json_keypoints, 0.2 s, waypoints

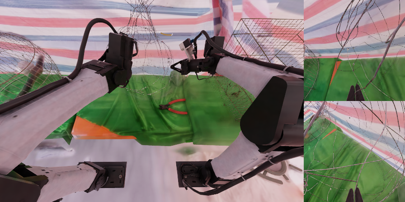R 487 -108 196, 44 80 -42, 73 -58 -35, 1. L 451 170 249, 82 38 -43, 17 -88 -45, 0. Camera 64 10 549, 51 -1 -86, -1 -100 1
{"right": {"points": [434.3, -204.0, 245.7, 479.0, -102.2, 199.6, 494.5, -114.5, 192.1]}, "left": {"points": [352.8, 124.7, 300.4, 453.0, 161.4, 244.7, 449.6, 179.0, 253.8]}}

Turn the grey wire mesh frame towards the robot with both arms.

{"right": {"points": [431.5, -204.9, 251.7, 477.2, -103.4, 206.0, 492.1, -115.0, 199.6]}, "left": {"points": [351.5, 123.8, 306.8, 453.0, 159.5, 252.8, 449.5, 177.1, 261.5]}}
